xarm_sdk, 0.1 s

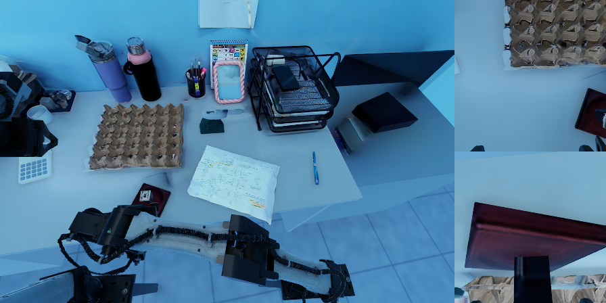R 207 195 66, 59 6 -81, -7 100 3, 58. L 277 360 320, 49 1 -87, 1 -100 -1, 58. Camera 10 0 707, 53 -9 -84, -4 -100 7
right.set_servo_cartesian([207.0, 194.8, 66.5, 178.1, 36.1, -177.4])
right.set_gripper_position(523)
left.set_servo_cartesian([276.8, 359.8, 320.0, -179.3, -29.4, 0.0])
left.set_gripper_position(525)

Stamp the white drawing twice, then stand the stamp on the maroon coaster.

right.set_servo_cartesian([208.6, 192.6, 99.9, 175.1, 37.8, -180.1])
right.set_gripper_position(526)
left.set_servo_cartesian([276.8, 359.7, 319.7, -179.4, -29.3, 0.0])
left.set_gripper_position(529)
